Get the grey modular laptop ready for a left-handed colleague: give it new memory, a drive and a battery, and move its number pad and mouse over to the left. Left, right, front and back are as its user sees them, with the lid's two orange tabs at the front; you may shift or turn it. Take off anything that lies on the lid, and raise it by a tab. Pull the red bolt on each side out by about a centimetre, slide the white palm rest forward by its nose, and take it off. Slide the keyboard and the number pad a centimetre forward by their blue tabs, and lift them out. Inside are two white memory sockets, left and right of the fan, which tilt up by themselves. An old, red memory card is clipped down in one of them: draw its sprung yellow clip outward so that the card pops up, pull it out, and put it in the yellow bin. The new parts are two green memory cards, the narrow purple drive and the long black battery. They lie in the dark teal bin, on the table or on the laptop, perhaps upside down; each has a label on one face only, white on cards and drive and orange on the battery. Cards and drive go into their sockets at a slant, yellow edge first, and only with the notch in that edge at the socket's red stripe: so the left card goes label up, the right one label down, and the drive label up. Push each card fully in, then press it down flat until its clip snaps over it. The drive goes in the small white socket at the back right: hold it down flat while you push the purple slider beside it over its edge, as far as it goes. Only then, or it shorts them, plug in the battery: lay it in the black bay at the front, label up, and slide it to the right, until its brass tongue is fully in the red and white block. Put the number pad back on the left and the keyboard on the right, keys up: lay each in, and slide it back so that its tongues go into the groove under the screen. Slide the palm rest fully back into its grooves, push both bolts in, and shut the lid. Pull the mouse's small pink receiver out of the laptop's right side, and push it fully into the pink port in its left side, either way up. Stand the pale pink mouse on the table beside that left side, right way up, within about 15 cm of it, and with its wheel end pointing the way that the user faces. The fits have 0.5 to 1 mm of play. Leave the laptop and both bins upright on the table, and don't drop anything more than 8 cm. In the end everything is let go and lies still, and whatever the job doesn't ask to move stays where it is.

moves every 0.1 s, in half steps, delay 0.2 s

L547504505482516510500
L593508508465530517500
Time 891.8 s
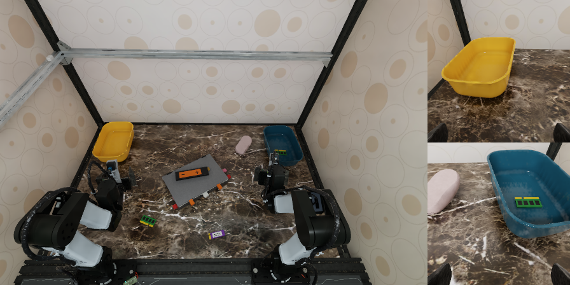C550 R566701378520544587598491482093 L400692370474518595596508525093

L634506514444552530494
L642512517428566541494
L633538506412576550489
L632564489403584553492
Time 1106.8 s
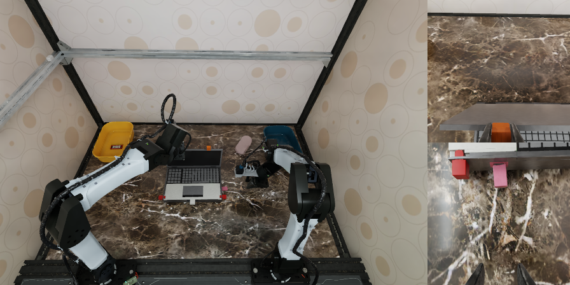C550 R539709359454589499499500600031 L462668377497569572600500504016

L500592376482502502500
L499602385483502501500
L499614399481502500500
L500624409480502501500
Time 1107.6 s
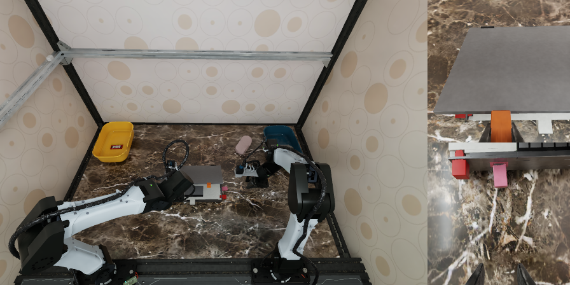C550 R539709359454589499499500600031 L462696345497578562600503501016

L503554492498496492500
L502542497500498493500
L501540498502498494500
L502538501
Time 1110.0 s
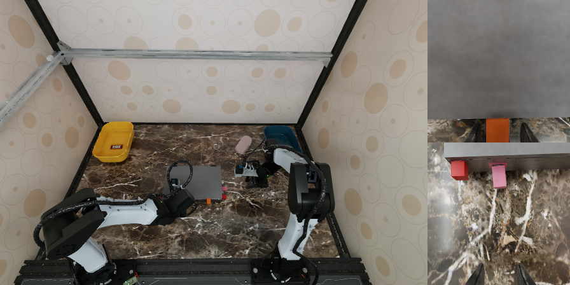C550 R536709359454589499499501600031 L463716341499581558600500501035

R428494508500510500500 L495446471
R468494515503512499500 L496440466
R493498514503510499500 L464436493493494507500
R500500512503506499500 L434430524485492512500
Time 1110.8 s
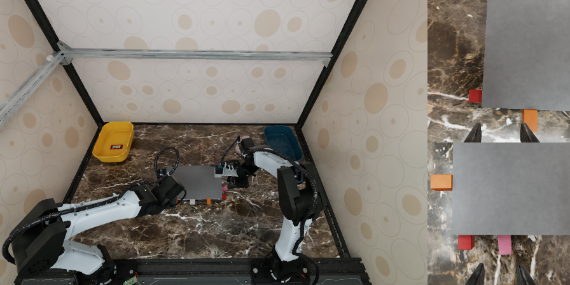C550 R518708357454589498499502600031 L450702344494585553600502509035

L420514545477524492500
L443508544487524491500
L484500532496524492500
L510494525500520493500
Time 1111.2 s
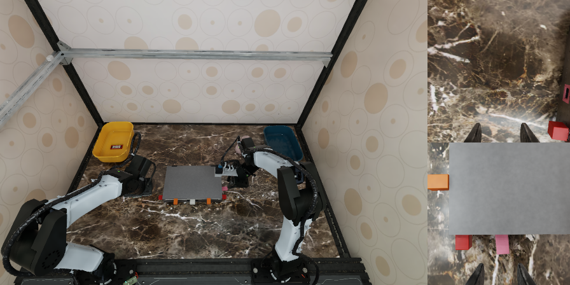C550 R518708358454589499499501600031 L426705352492592538599504512035

L522490522502516494500
L520490520503510495500
L518490519503506495500
L517490518503504495500
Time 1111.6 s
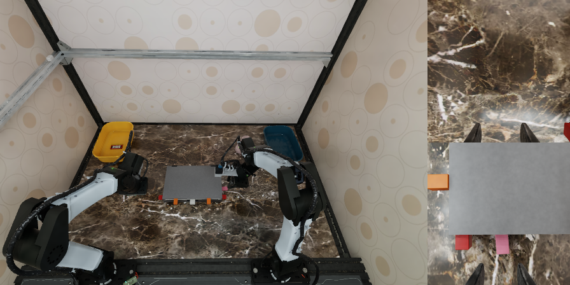C550 R518708358454589499499501600031 L424706353496593535600503504035

L513492516503502495500
L509494511
L505498503
hold
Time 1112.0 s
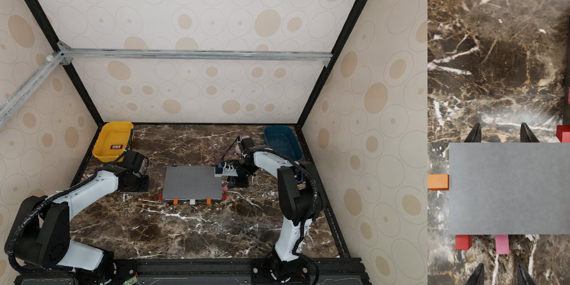C550 R518708358454589499499501600031 L426705355498593537600501503035

hold
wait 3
R492520502
R483538501503498499500
R483548501
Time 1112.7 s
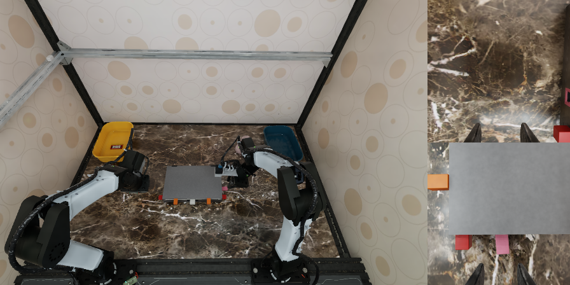C550 R518708358454589499499501600031 L426705356499593537600500503035

R484558492
R488558490
R492552490494502498500
R495542489
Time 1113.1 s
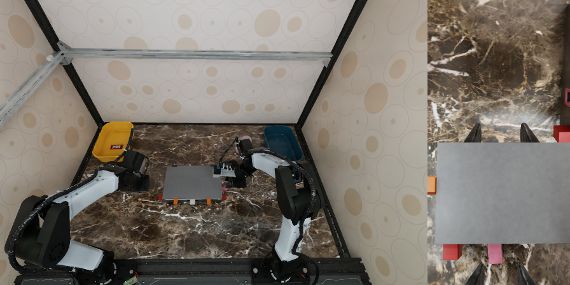C550 R516711360453588502499497600031 L426705356499593537600500503035

R499534487494500498500
R498530484494500498500
R499528483492500497500
R499528483492500497500
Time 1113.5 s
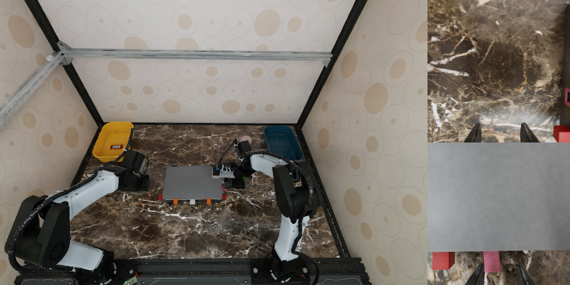C550 R515713361453588504499495600031 L426705356499593537600500503035

R499526483489500498500
R501524484492500497500
R500518488494500498500
R500506493
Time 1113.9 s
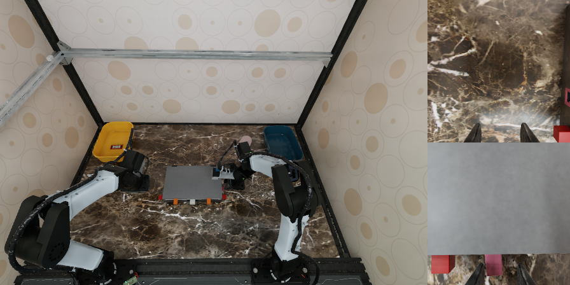C550 R515715360453588502499497600031 L426705356499593537600500503035

hold
hold
hold
R499500502500500500477
R499500502500500500477
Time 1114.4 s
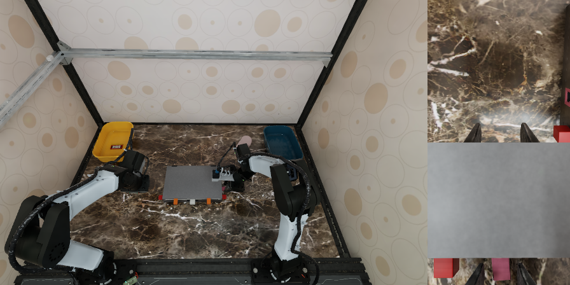C550 R515717358454589500499499600031 L426705356499593537600500503035

R499500502500500500488
R499500502500500500494
R499500502500500500494
R499498502500500500494
